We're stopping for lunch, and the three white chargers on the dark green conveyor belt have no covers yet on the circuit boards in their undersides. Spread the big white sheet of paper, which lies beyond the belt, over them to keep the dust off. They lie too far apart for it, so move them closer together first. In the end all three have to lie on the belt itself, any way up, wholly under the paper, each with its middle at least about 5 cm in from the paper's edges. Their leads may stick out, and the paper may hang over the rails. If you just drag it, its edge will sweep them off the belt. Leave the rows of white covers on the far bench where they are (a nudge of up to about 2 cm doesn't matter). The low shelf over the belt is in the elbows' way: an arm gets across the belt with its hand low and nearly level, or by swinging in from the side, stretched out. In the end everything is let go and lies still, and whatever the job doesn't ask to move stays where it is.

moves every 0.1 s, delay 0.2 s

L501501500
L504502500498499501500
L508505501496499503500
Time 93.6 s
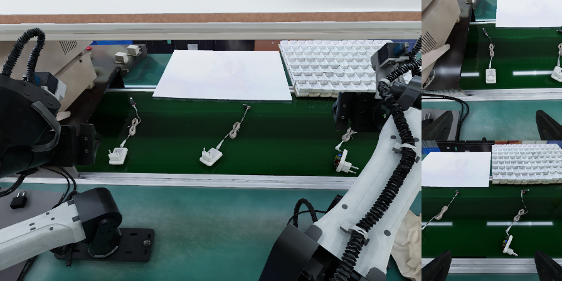C543 R572581360501553585600501498094 L431584343503557582600501496094

L513509504494499505500
L519514508491500506500
L523517511489500506500
L524520515488500505500
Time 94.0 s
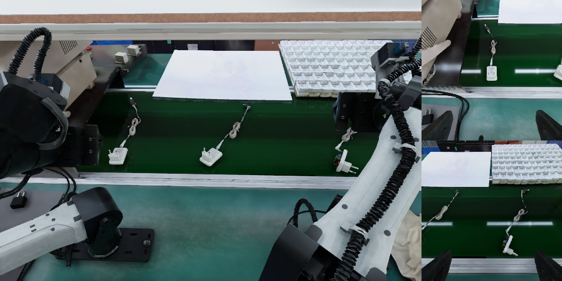C543 R572581360501553585600501498094 L433587344498562578600504499094

L522523519488500504500
L519525524489500502500
L517526529490503499500
L521526535491511497500
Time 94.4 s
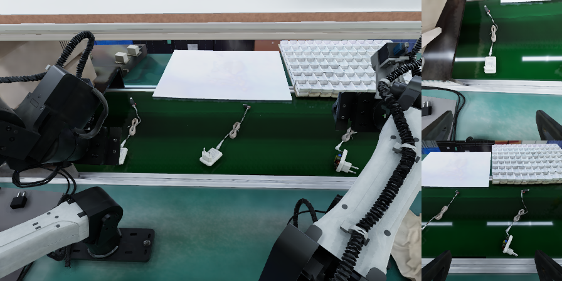C543 R572581360501553585600501498094 L436595347485573567599511510094

L516527537492511496500
L508526537495510495500
L503525535499510494500
L497524533501509493500
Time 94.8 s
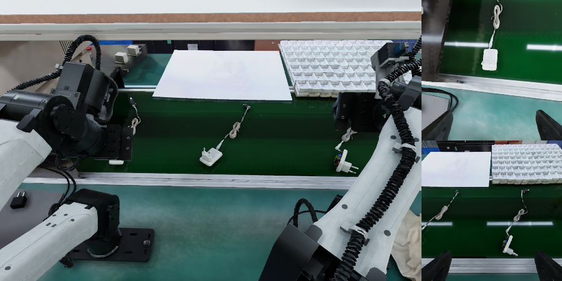C543 R572581360501553585600501498094 L437604355487582556599511508094

L493521530504509493500
L492518527505509493500
L493514524507509494500
L495510520507509496500
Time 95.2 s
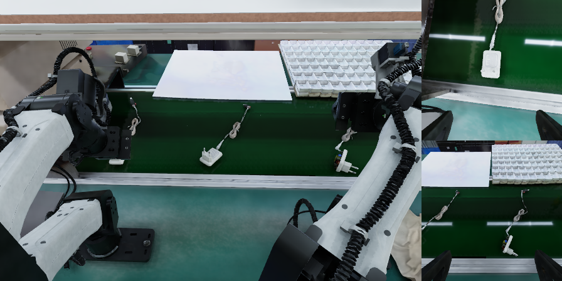C543 R572581360501553585600501498094 L432615362492585551600505508094

L497506517507509497500
L499503513507508498500
L502500510506506498500
L504499507504505499500
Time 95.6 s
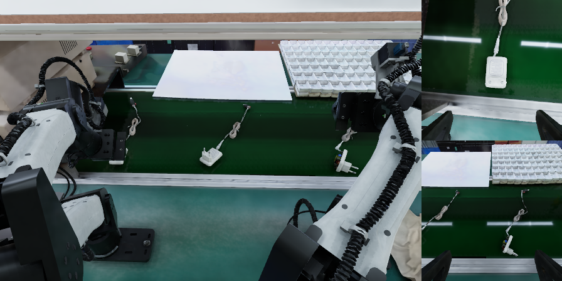C543 R572581360501553585600501498094 L429618366496584554600501505094

L505499505503505499500
L504500503502504499500
L504500503502503498500
L504500503502503498500
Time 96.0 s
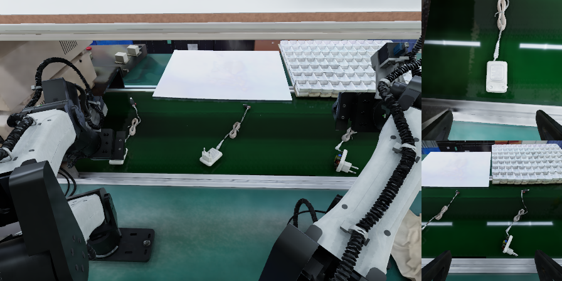C543 R572581360501553585600501498094 L429618367497583556600501503094

L503500502
hold
hold
hold
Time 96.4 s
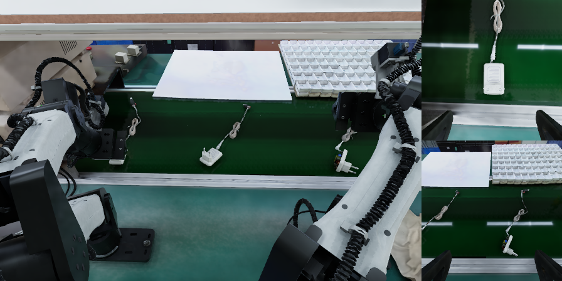C543 R572581360501553585600501498094 L430618368500582557600500501094

hold
R501507501498503500500
R503513502496505500500
R506526505492511500493
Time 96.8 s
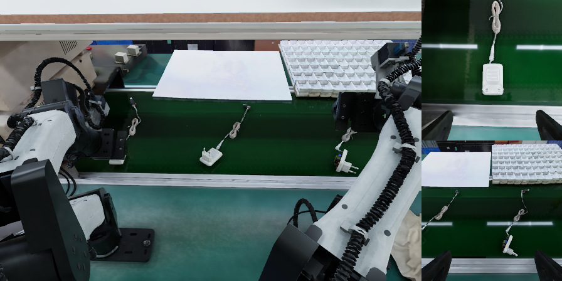C543 R573581360501553585600501498094 L430618368500582557600500500094

R512533507490517500493
R517538509489522500490
R524538509489527499494
R525527509493525499500
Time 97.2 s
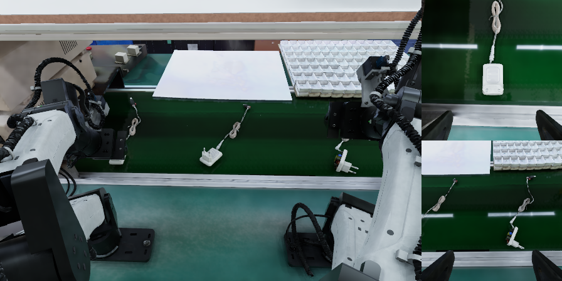C543 R570591361502563578600503496086 L430618368500582557600500500094

R525528510493525499494
R523526511494524500494
R518524511495520500500
R516522510496519500495
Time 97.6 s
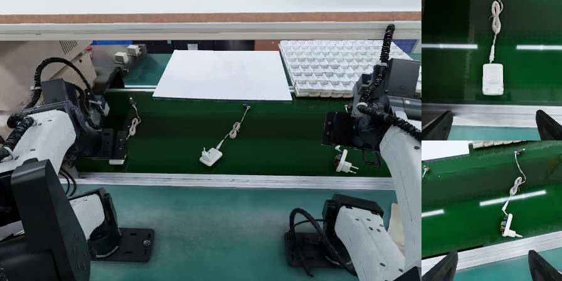C543 R574604363516574565597501475077 L430618368500582557600500500094

R514516509498517500495
R512514509499514500500
R511512508500512500500
R509511507500510500500
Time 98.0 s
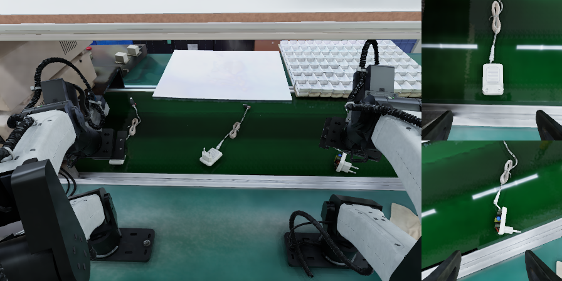C543 R577612364523580555592500461072 L430618368500582557600500500094

R506506506501507499500
R505505505501506499500
R505506505501506499500
R505508504500506499500
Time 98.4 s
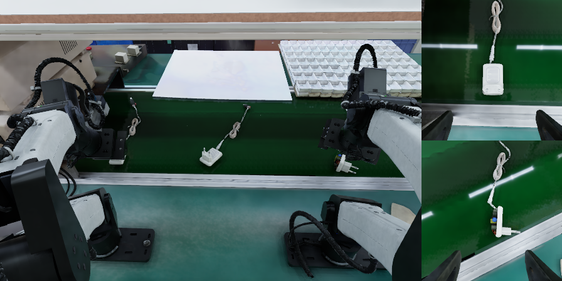C543 R579615365526581552589500455072 L430618368500582557600500500094

R505510504499506500500
R504508504500505500500
R504504504501504499500
R504502503501503498500
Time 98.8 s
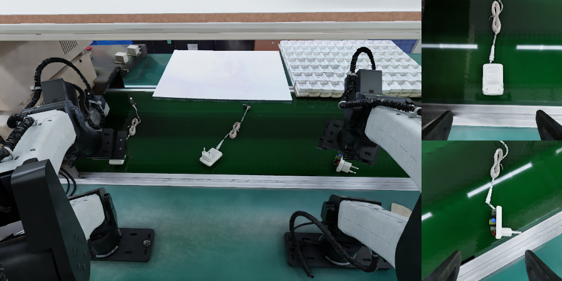C543 R579617366527583550588501452072 L430618368500582557600500500094

R504501502501503498500
R503501502501502498500
R503500502501502498500
R502501501
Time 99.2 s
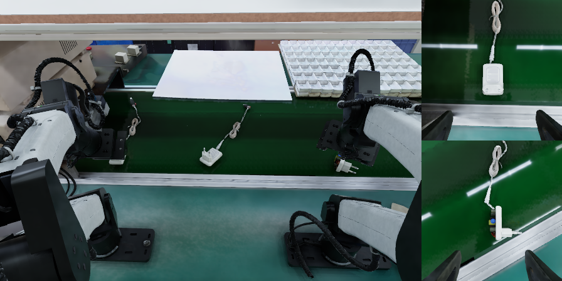C543 R580618366527583548587501450072 L430618368500582557600500500094

hold
hold
hold
hold
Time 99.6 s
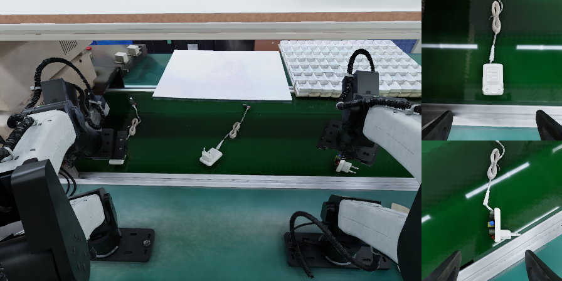C543 R580618366529582549586500449072 L430618368500582557600500500094

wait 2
R503508505 L500509505500500500491
R506516509 L500517510500500501491
R510527515500499500494 L500528518500500501480
R514531520501499500494 L500531526502500501485
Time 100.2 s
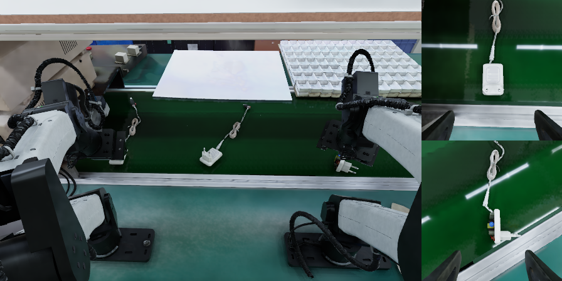C543 R580620367529582548586499449072 L430621368501583556600499500086

R512521521504498500500 L499520527504500501492
R510515525506496500500 L497514529507499502495
R509511526508496500500 L497509531509499503495
R506508522506496500500 L498506525508500502500
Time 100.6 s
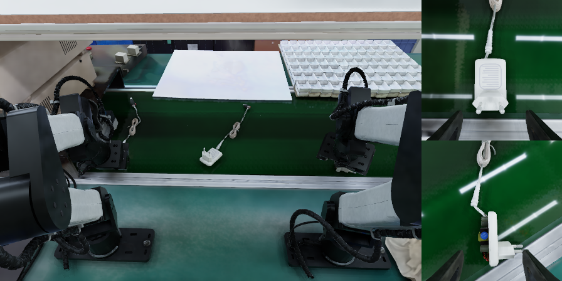C543 R584632370530585543585497447067 L430633371502586551600498500069

R502509516504495501500 L499505520506500502500
R500508512503495502500 L498501519507500502500
R500507508502496502500 L500501515505500501500
R499505505501497502500 L501500510504500501500
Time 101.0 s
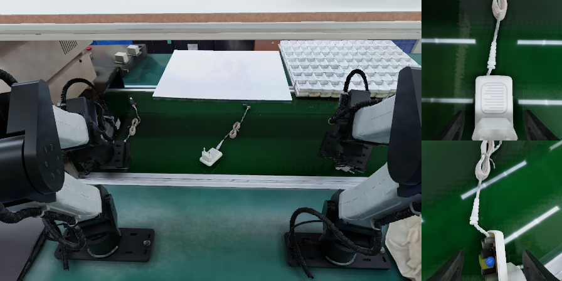C543 R586634375532582547585498447067 L429636376501585553600499500067

R498503502500497502460 L501498507503500500460
R498503501500497502460 L502498505503500500460
R497502501500497502460 L502499504502500500476
R497503500499497502469 L502499504501500500486
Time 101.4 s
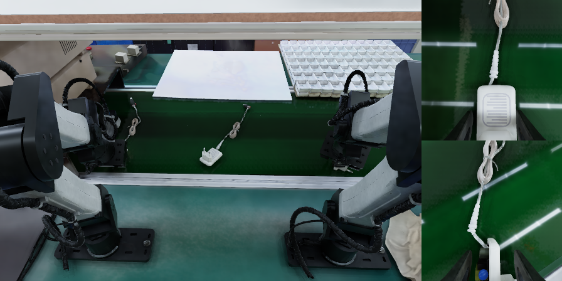C543 R587635376532582548585498448043 L429637378500583555600499500044

R498503500499497502469 L501499504501500500486
R498503499499498502469 L501498504501500500486
R498496500 L501492503
R498488501 L501485503
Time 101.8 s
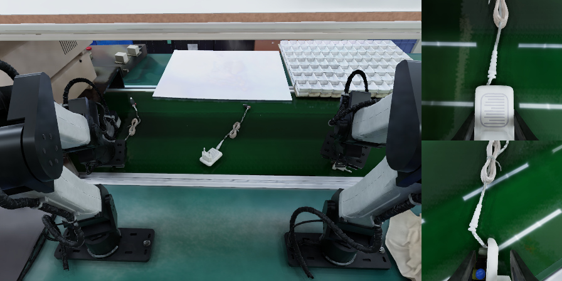C543 R587635376531582549586499449039 L429637378500583555600499500039

R498482501 L501479502
R498475502 L501473502
R500476503 L500476503
R501481504 L501483502
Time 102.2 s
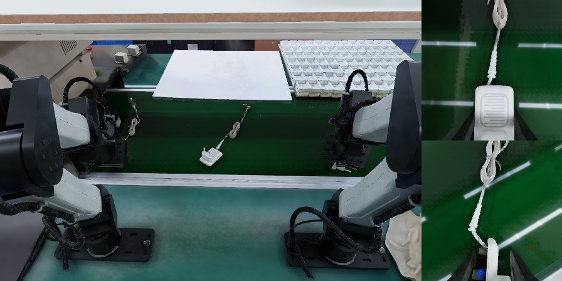C543 R586634376529583548586499449039 L429635377500583555600499500039

R500487502 L501490500
R501489502 L501491501
R501488503 L500489503
R501487504 L500489504
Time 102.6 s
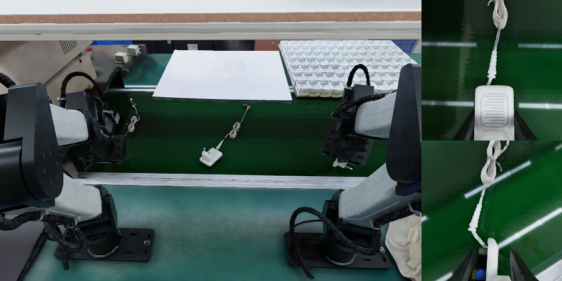C543 R586632376528583548586500450039 L430633377500583555600499500039

R501488504 L499489504
R501491503 L500493503
R500497501 L500497501
hold
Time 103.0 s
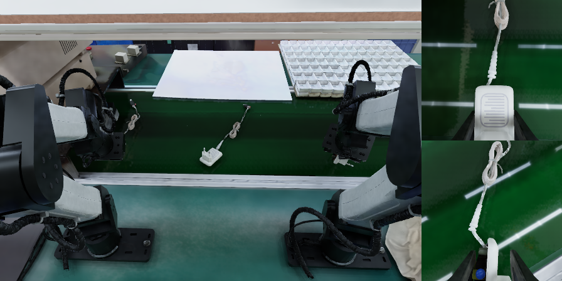C543 R586629377528583549586500450039 L429630378500583556600499500039

hold
hold
hold
R490499502 L510499501
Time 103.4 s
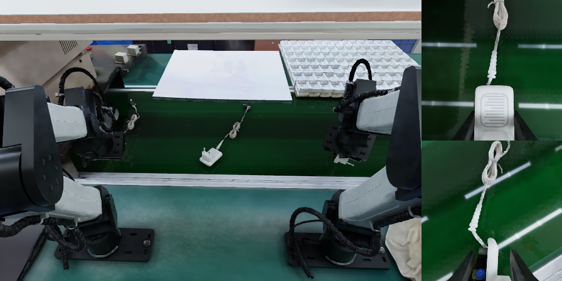C543 R586629377528583548586500450039 L430630378500583556600499500039

R480499503 L520499501
R467499504 L532499500
R463499504501503499490 L536501498
R469499502501506499490 L531504496499495500490
R471499501501508499490 L529506495499493501490
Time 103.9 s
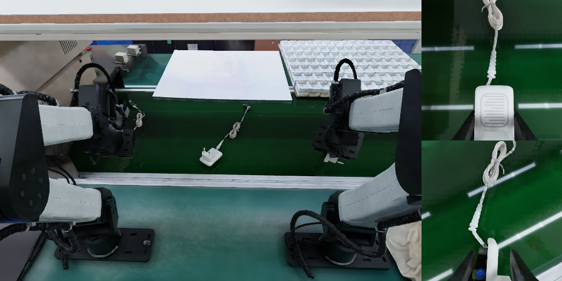C543 R575629379524583550590500456039 L441628380505582557600499494039

R470501501500510499490 L527506496499492501490
R470503500499509499490 L527505497499492501490
R470505500499509498490 L527505499499491501490
R472505499499510497490 L527503502500491501490
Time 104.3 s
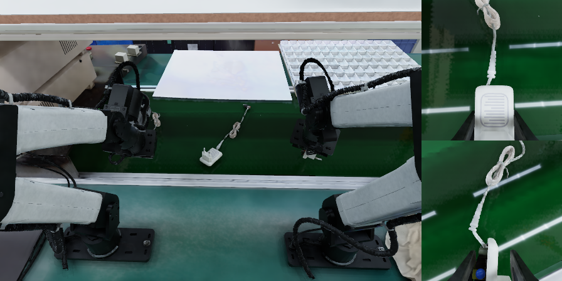C543 R563628381523582552590502457039 L453629379506582557600499492039

R473505499499509497490 L526502503500492502490
R487504498499509497490 L512502503501492502490
R494507497499509497490 L508506503501492502490
R495511496499508496490 L506510502501493502490
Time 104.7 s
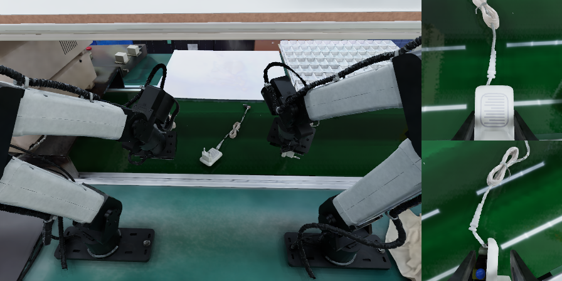C543 R549628382523583551590503456039 L466629378505583556600498493039

R491514496499506496490 L510512502501495502490
R492512497499505496490 L510508505502496501490
R496509499500505496490 L508504508504496501490
R499508500501505496490 L506504509504496501490
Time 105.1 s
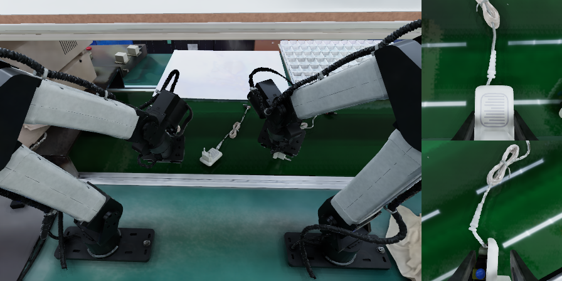C543 R546630382524583550588502453039 L468632377503584554600500496039

R501510499501504496490 L504506508504496501490
R502511499501504496490 L502508507503497501490
R501511500501503496490 L502508506503497501490
R500512501501503497490 L501509506503498501490
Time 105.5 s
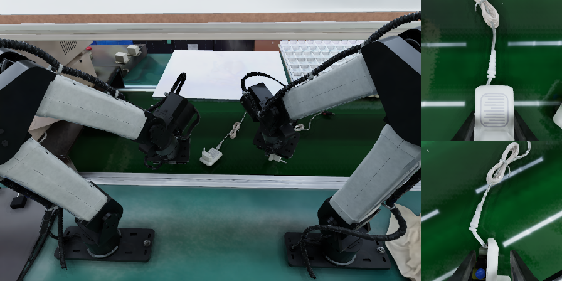C543 R544632382525584549588501452039 L471634377502584554600499497039

R501509502502503497490 L500508505502498501490
R503506502502503497490 L498506504502498502490
R503504502503503497490 L496506503502498502490
R503504501502503497490 L496505502502498502490
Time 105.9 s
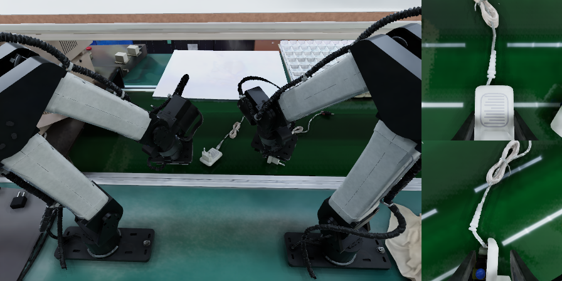C543 R543634381526584547588500452039 L472635378502583555600498498039

R504504501502503497490 L496505502502498502490
R504504501502503497490 L495506501501498503490
R504504501502502497490 L495506500
R503502500 L495505499
